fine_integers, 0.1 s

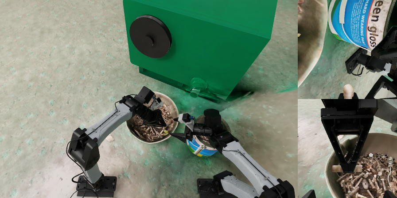R 238 -78 223, 23 90 -36, 97 -26 -3, 79. L 250 -25 216, -20 -74 -64, -16 -62 77, 10. Camera -81 43 974, 54 1 -84, 2 -100 0
23827,-7770,22339,-17022,-12798,-11444,7874,25024,-2499,21605,22548,-2838,-1423,954

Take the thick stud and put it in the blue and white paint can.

23805,-7779,22303,-17036,-12792,-11419,7776,25045,-2490,21317,22649,-2794,-1505,0
